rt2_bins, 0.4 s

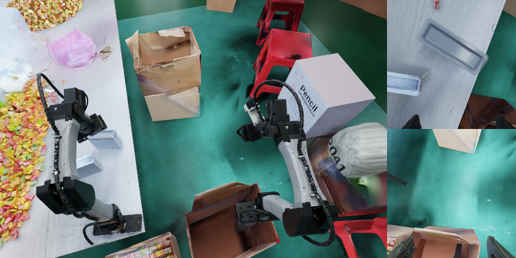R 277 -257 252, 53 32 -79, 35 -93 -14, 75. L 322 358 254, 28 10 -96, 49 -87 5, 74. Camera -146 -20 990, 52 -3 -86, -9 -100 -2

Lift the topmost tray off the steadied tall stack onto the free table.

0 144 206 99 154 76 198 52 160 137 92 99 161 244 52
